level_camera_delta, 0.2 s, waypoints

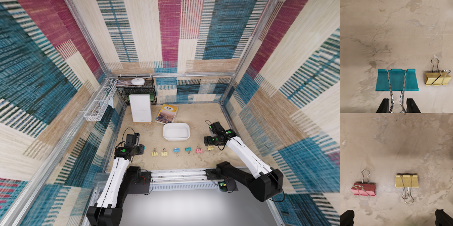R 304 769 319, -1 97 25, 100 0 3, 87. L -245 772 275, 3 91 41, 100 -4 2, 19. Camera 901, -2 78 63, 100 2 0

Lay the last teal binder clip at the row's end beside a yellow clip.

R500500500500500500501 L501544505502498502488
